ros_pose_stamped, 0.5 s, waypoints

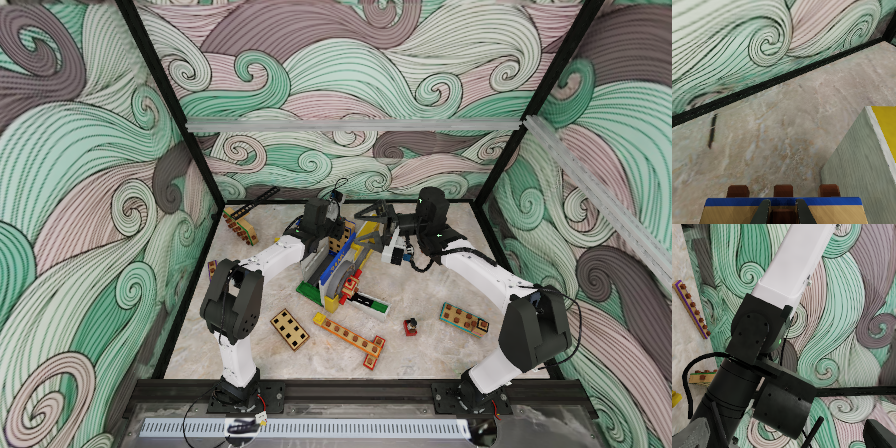R 319 1 344, -10 100 -2, 7 3 100, 88. L 490 45 190, 74 -49 -47, -53 -85 5, 14. Camera -116 52 876, 65 1 -76, 0 -100 -1
right_pose: {position: {x: 0.3185, y: 0.0011, z: 0.3438}, orientation: {x: 0.008, y: -0.715, z: -0.697, w: 0.060}}
right_gripper: {position: 0.0879}
left_pose: {position: {x: 0.4895, y: 0.0450, z: 0.1904}, orientation: {x: 0.827, y: -0.224, z: 0.490, w: 0.162}}
left_gripper: {position: 0.0137}

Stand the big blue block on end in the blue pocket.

right_pose: {position: {x: 0.3185, y: 0.0011, z: 0.3436}, orientation: {x: 0.008, y: -0.715, z: -0.697, w: 0.060}}
right_gripper: {position: 0.0876}
left_pose: {position: {x: 0.4874, y: 0.0452, z: 0.1901}, orientation: {x: 0.826, y: -0.221, z: 0.493, w: 0.160}}
left_gripper: {position: 0.0000}
